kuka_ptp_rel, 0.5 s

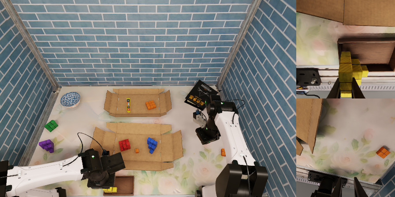R joints -5 82 76 -85 0 -25, 230 -326 168, -2 0 -100, 34 -94 -1, 19. L joints -68 76 52 -66 0 -68, 77 117 82, 0 1 -100, 0 -100 -1, 17. Camera -119 -62 895, 64 -1 -77, -1 -100 0

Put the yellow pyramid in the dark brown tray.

R: GRIP(19.6)
L: PTP_REL {A1 -0.07, A2 1.47, A3 -2.00, A4 2.75, A5 -1.06, A6 -0.58}
L: GRIP(11.9)
